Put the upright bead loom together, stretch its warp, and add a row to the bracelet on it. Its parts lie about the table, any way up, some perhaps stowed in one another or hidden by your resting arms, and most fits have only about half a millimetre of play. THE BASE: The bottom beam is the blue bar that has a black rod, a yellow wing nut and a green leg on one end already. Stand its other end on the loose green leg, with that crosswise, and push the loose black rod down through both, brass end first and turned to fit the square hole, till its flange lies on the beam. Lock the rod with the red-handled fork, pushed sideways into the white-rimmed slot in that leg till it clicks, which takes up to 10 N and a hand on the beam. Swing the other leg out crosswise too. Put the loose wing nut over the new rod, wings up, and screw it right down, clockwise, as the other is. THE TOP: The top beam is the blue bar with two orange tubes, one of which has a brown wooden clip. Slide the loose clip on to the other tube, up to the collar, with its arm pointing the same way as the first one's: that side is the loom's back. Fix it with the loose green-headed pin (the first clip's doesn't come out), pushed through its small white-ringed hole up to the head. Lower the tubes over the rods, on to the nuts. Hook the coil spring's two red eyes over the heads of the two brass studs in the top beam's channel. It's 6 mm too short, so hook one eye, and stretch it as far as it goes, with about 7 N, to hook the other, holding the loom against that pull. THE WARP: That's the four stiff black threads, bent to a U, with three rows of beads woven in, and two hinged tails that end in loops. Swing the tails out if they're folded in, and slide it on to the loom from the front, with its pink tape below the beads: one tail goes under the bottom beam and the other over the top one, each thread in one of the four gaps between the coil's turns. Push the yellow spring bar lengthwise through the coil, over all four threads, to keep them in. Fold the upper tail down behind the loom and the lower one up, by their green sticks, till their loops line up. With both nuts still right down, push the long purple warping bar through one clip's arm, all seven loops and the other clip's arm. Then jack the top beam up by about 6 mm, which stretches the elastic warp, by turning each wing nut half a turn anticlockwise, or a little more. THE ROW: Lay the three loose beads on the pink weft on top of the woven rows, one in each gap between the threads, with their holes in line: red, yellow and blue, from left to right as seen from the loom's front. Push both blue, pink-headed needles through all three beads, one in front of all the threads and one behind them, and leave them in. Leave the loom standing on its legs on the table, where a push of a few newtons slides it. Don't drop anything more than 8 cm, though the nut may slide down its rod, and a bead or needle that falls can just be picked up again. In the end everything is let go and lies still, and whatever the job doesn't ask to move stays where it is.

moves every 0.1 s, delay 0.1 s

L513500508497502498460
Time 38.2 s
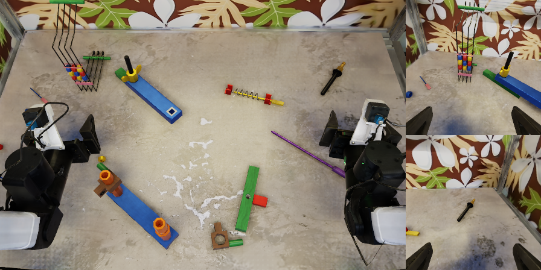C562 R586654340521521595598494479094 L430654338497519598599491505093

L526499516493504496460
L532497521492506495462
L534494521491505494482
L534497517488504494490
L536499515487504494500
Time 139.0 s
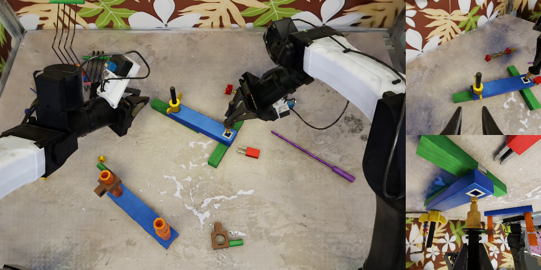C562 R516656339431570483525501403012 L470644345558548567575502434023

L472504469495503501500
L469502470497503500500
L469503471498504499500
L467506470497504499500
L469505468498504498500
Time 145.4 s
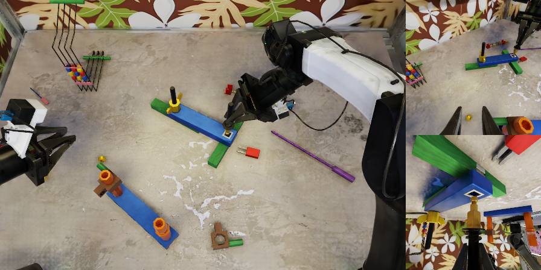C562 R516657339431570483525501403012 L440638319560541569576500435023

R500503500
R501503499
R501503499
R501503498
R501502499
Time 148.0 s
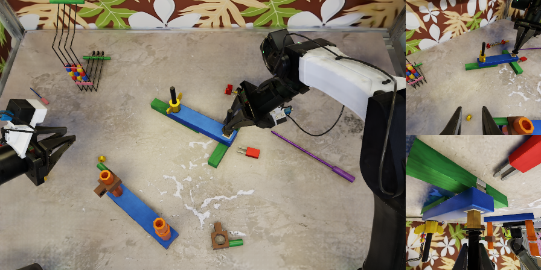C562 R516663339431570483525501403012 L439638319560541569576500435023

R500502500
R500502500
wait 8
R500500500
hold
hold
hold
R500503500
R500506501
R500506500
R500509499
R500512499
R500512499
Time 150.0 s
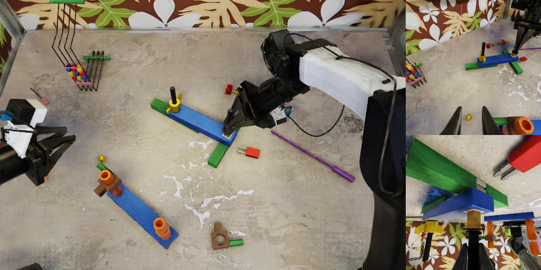C562 R516663339430570483525501403012 L439638319560541569576500435023

R501515499
R501518500
R501518500
R500517499
R500506500
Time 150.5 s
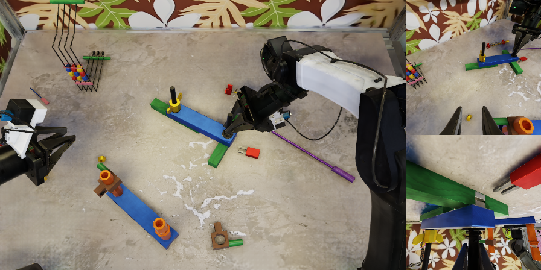C562 R516667339430569482525499403012 L439638319560541569576500435023

R501505499
R501505499
R501505499
R501505499
R501505499
R501505499
R501505499
R501505499
R501505499
R500503500501500499490
R500500501500500500490
R500500501500500500514
R500500501500500500512
R499500501501500500510
R499495501
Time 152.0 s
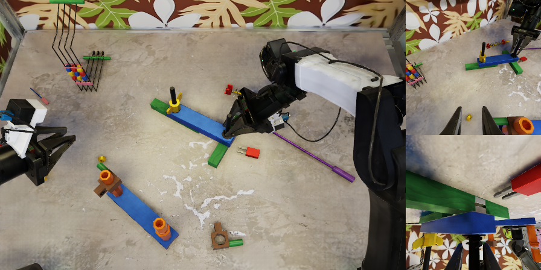C562 R516669339430569481525498403023 L439638319560541569576500435023

R499492502
R500492501
R500492500
R500492500
R500492500
R500493500
R500495500
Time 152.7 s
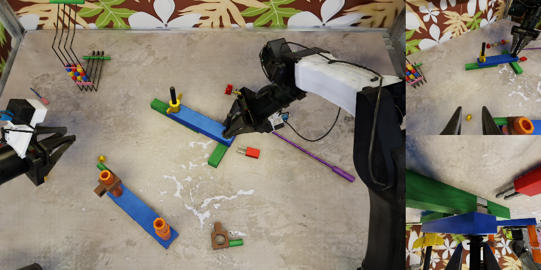C562 R516669340430569482525499403023 L439638319560541569576500435023

hold
hold
R500502499
R500502499
R500502499
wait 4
R512490502501499501500
R523480504504497501500
R530474504508494503500
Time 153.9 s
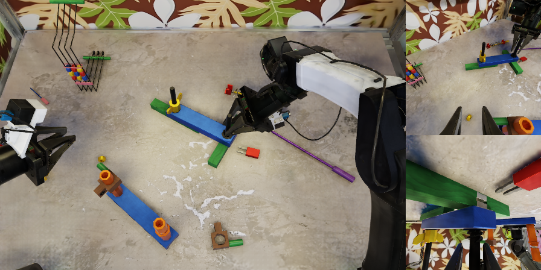C562 R516668339430569481526500403023 L439638319560541569576500435023

R532470506513492505500
R527472503518488506517
R521478499520485507517
R517483496522484508509
R516487493522483508500
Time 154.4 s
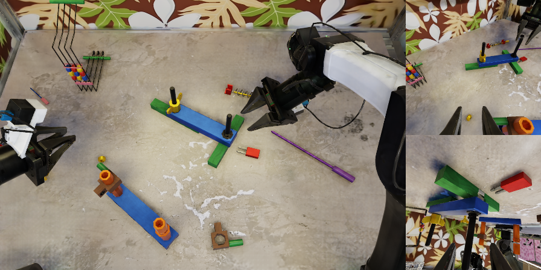C562 R527660340429569486535517408039 L439638319560541569576500435023

R516488493523483508500
R516487496524483509500
R515487497525483509500
R514487497525483509500
R514488496526483509500
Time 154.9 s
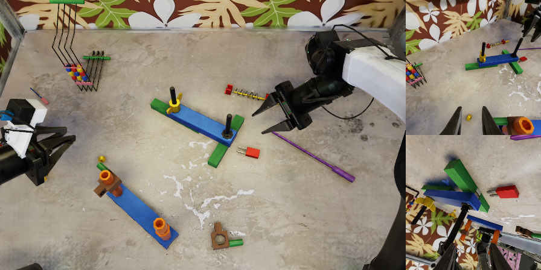C562 R533657337428568489550540423039 L439638319560541569576500435024

R514487496527484509500
R513487497527484508500
R512487498528484508500
R511487498528484508500
R512489497528484508500
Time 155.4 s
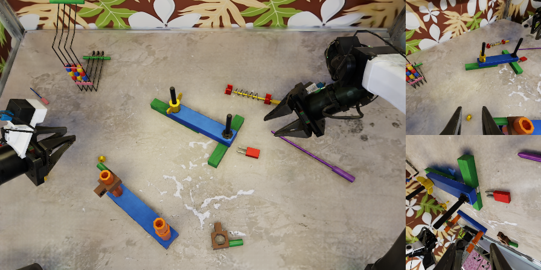C562 R539655334425566494559561448039 L439638319560541569576500435024

R512489497528484507500
R511489497529484507500
R509490498529484506500
R508491499529484506500
R505495501530485506500
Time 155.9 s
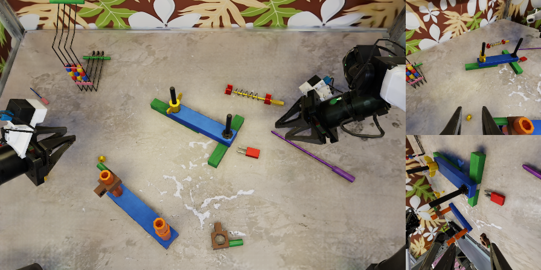C562 R544654330424565499563574478039 L439638319560541569576500435024

R504498503530485505500
R501502505530485505500
R499503509530485504500
R498505510530485504500
R497505510531486504500
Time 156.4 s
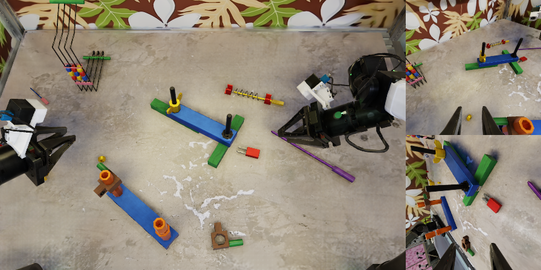C562 R546657328423563503563577512039 L439638319560541569576500435024

R496504510531486504500
R496503510532486504500
R496502512532486504500
R497502511532486504500
R496501510532486503500
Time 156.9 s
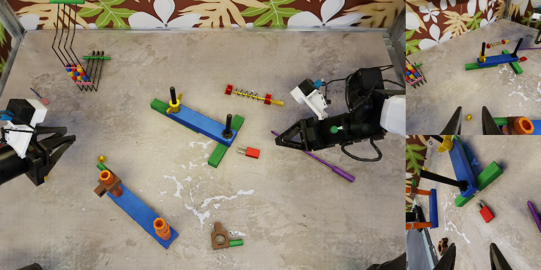C562 R545663328422561509558568544039 L439638319560541569576500435024

R496501509532485503500
R496500508532486502500
R496499508532485502500
R496499506532486502500
R495498506532485502500
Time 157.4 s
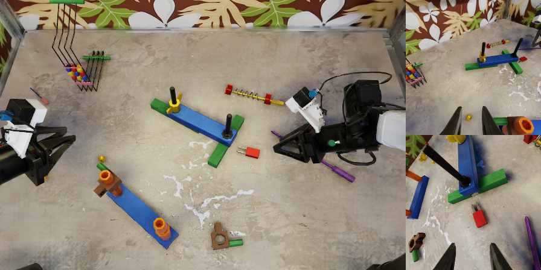C562 R545668328421559515550550571039 L439638319560541569576500435024

R495498504532485502500
R494498505532485502500
R493499504532486502500
R492499504530487502500
R493496505524489502500
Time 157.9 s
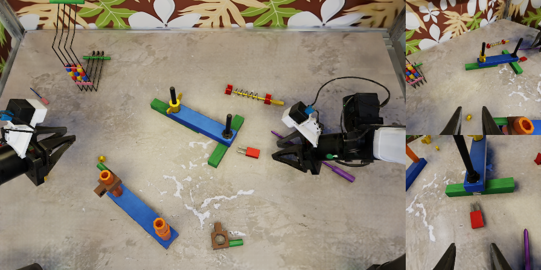C562 R544672327420556520539524589039 L439638319560541569576500435024

R492494507519491502500
R492496508515493503500
R491500504512494503500
R491503502510494503500
R491505502509495503500
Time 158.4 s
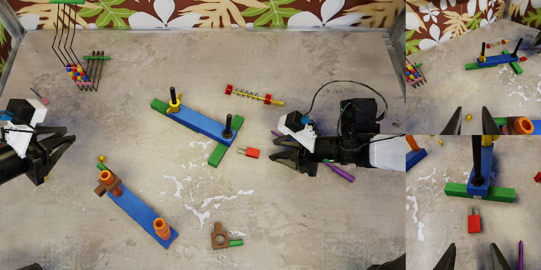C562 R543673328419554524532506595039 L439638319560541569576500435024

R492504502507495503500
R494503502505496503500
R496501502504497503500
R497501502503498504500
R497501500502498504500
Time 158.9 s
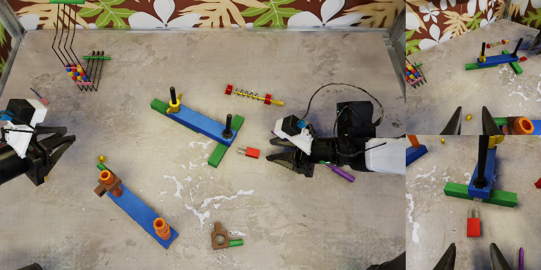C562 R541674328419552525529500596039 L439638319560541569576500435024

R497501500501498504500
R497500500500498503500
R498499500
hold
R500498501
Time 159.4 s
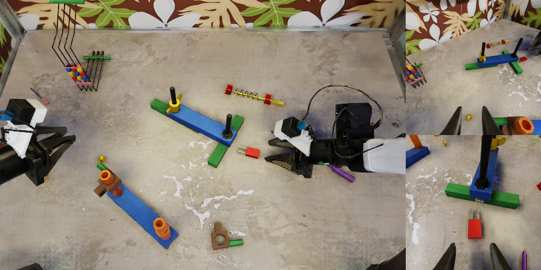C562 R540674328417550524528500596039 L439638319560541569576500435024

hold
hold
R501500502
R501500502
R501500502
R501499502
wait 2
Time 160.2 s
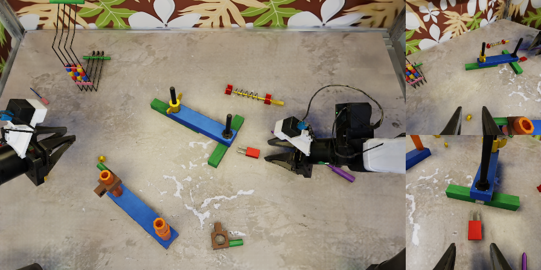C562 R540674328416549524527500596039 L439638319560541569576500435024

hold
hold
hold
R498503500
R496505501
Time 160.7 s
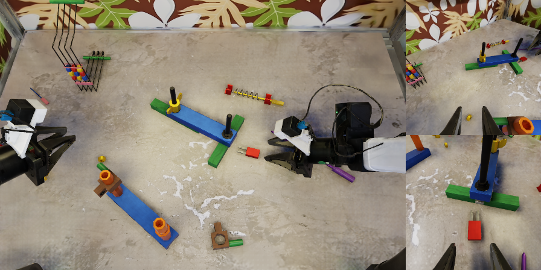C562 R540674328416549524527500596039 L439638319560541569576500435024

R496506502
R494507503
R493507503
R493506503
R493507503
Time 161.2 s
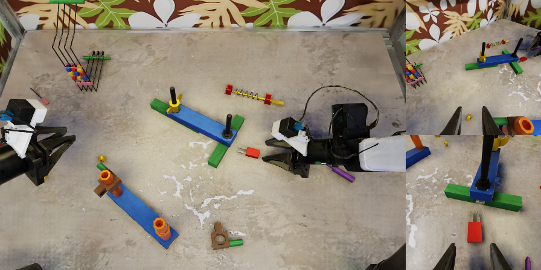C562 R539676328416549523526500596039 L439638319560541569576500435024

R493508504
R494509503500501499500
R494509503
R494509504
R494508504
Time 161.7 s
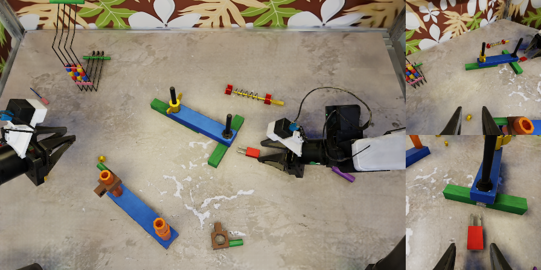C562 R536678329415548522526501597039 L439638319560541569576500435024

R494509504
R495509504
R495508504
R495509504
R494509504
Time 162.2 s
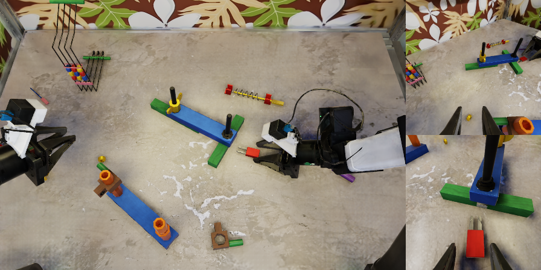C562 R534680330415548522525501597039 L439638319560541569576500435024

R495509504
R496506503
R498504503
R499503503
R499503502
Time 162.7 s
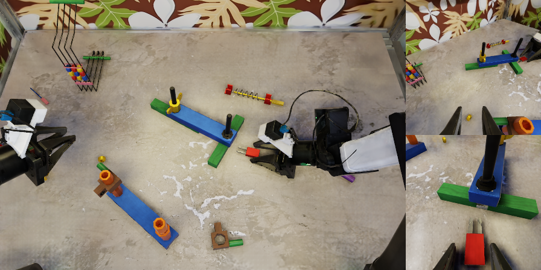C562 R533682330415548522525501597039 L439638319560541569576500435024

R499504501
R499504501
R500504500
R501503500
R501503498
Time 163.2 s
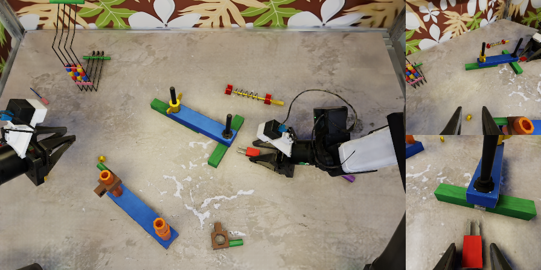C562 R533682331416548523526499596039 L439638319560541569576500435024

R501503498
R501503497
R501503497
R501503497
R501503497
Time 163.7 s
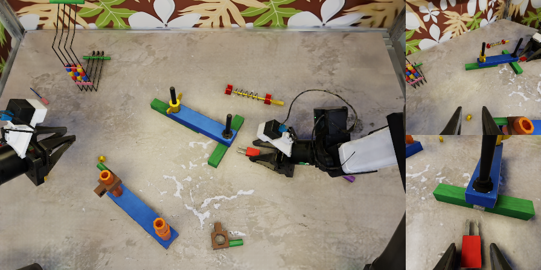C562 R533682331416548524527499596039 L439638319560541569576500435024

R501503497
R501503497
R501503498
R501503497
R501503498
R501503498
R501503498
R500503498
R500502498
R500502498
R500501499
R500500500500500500500
R500500500500500500461
R500500500500500500461
R501500502501501499480
R501500503501501499479
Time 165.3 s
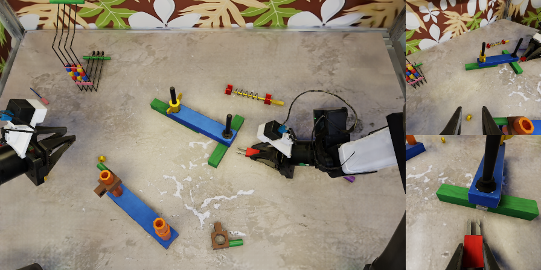C562 R532682330415548523526500597021 L439638319560541569576500435024

R501500502501501499479
R501500502
R501500502
R501500502
R501500502
R501500502
R501500502
R501500502
R501500502
R501497502501502499490 L502498503493497497518
R500493501500503500490 L504497505486494494518
R500493501500507500490 L505495507480491492510
R499492501500510501490 L506495506477490491500
R497492502500512501490 L505498504475488490500
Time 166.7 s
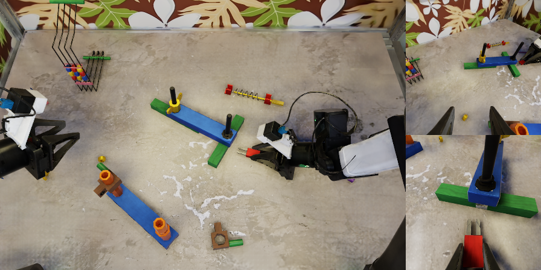C562 R533682330417549526530500595021 L441636321559546567578489439041

R495492504501513502490 L504501503474487490500
R495492505501513502490 L505502501473487491500
R494492506501513503490 L505502501473486492500
R493494508500510503490 L506501500473486493500
R491496509500508502490 L505501498473485494500
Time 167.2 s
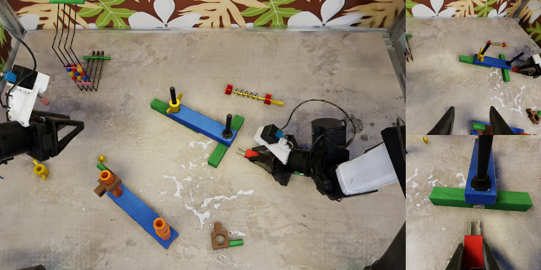C562 R532682329422550538544500590021 L443634323556557560583465456041

R493496508500505502490 L505501497473484495500
R495496507501503503490 L505501496473483496500
R497496505501502503490 L505501495473483497500
R497496504 L504502494473482497500
R498496504 L503502494474481499500
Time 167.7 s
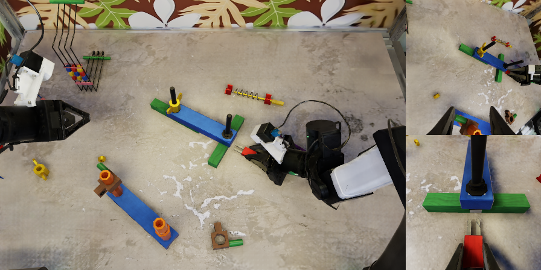C562 R530682330424550542548500587021 L446632324551570550585450483041

R498496504 L503503494474481500500
R498496503 L504504501475480501500
R498496503 L504506507475480502500
R498496503 L504511516475479503500
R498496502 L505514523476479505500
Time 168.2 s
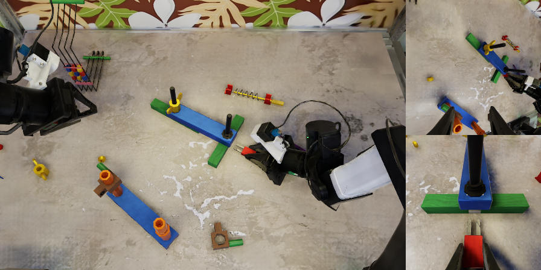C562 R530682331424549543550501587021 L449631327543582538585449514041

R498496502 L506519528478478506500
R498496502 L508521530479478507500
R499496502 L504517519485483506500
R499496502 L505519518486483507500
R499497503 L506522518486482508500
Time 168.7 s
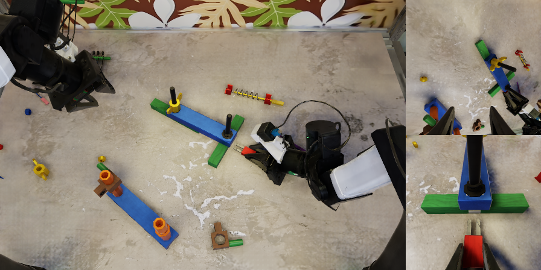C562 R530682331424549543550502587021 L454637340533591526580459543041

R499497502 L507520518488485508500
R499497502 L510527519487484509500
R499497501 L509530517487483510500
R499497501 L509527516489484510500
R499497501 L510532515489484511500
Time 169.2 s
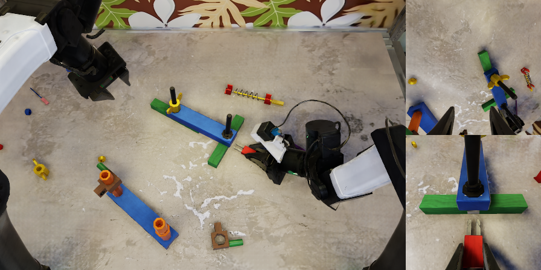C562 R530682331424549543550501587021 L459645350523596519574470560041

R499497501 L510534513489483512500
R499497501 L510534513490484512500
R499497501 L511538511490484513500
R499497501 L509538508491484513500
R499498500 L507536507492485513500
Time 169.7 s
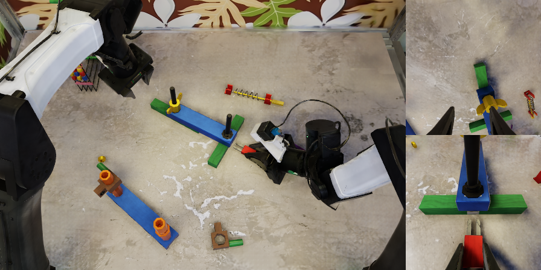C562 R530682331424549543550501587021 L466657359511599513565483574041

R499498500 L502528502493488511500
R499498500 L499524501494491510500
R499498500 L497521499495492509500
L497521500495494508500
L499522498495495508500
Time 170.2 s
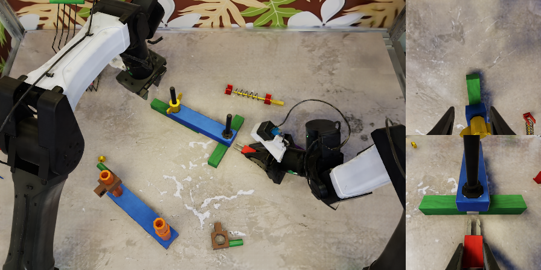C562 R530682331424549543550501587021 L470665364504599511556489582041

L499520496495496508500
L498518495495497508500
L498516495495497507500
L497516495495497507500
L497517495495497507500
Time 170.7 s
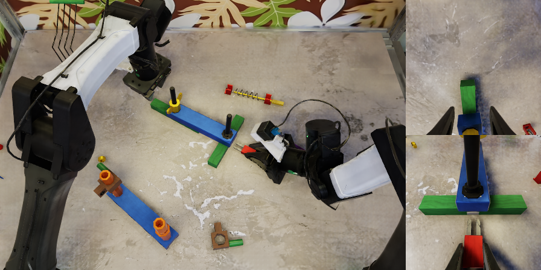C562 R530682331424549543550501587022 L471670367501600510553491584041

L496516493495498507500
L496513492495499507500
L496510490495499506500
L496509491495499506500
L496509490495499506500
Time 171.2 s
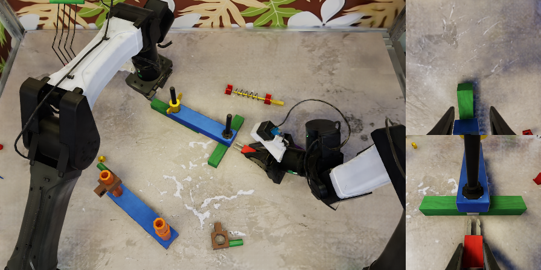C562 R530682332424549543550501587022 L471671367500600509552492585041

L496510491495500506500
L496509490496500505500
L496506493497500504500
L497502497
L497501498
